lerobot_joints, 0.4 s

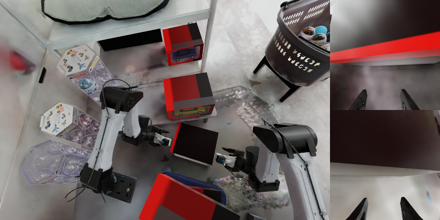R joints 20 166 36 78 -27 -66, 257 -132 77, 36 61 -71, 91 -6 41, 50. L joints -5 160 39 57 38 88, 273 182 81, 29 -65 -71, -91 5 -42, 50. Camera 95 24 916, 36 22 -90, 26 -96 -13
{"right_j1.pos": 20.4, "right_j2.pos": 165.9, "right_j3.pos": 35.8, "right_j4.pos": 77.8, "right_j5.pos": -26.6, "right_j6.pos": -65.9, "right_grip.pos": 53, "left_j1.pos": -4.8, "left_j2.pos": 159.6, "left_j3.pos": 38.7, "left_j4.pos": 56.9, "left_j5.pos": 38.3, "left_j6.pos": 87.6, "left_grip.pos": 53}

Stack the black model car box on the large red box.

{"right_j1.pos": 29.4, "right_j2.pos": 168.3, "right_j3.pos": 44.7, "right_j4.pos": 75.8, "right_j5.pos": -22.0, "right_j6.pos": -58.2, "right_grip.pos": 53, "left_j1.pos": -14.7, "left_j2.pos": 166.0, "left_j3.pos": 44.8, "left_j4.pos": 64.7, "left_j5.pos": 34.9, "left_j6.pos": 77.0, "left_grip.pos": 53}
